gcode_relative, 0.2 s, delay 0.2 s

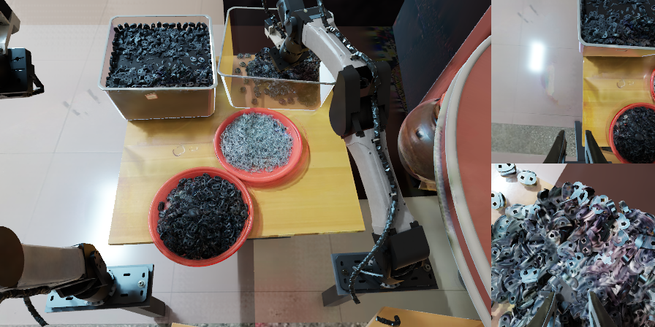R 597 -145 45, 42 11 -90, 44 -89 10, 32. L 277 347 314, 48 -1 -88, 2 -100 2, 20. Camera -121 5 714, 50 -3 -87, -6 -100 0

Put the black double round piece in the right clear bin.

T1 G91 G1 X-17.1 Y-8.1 Z83.6 A2.1 B-8.3 C0.0 S31.7
T2 G91 G1 X0.0 Y0.0 Z0.0 A0.0 B0.0 C0.0 S20.5
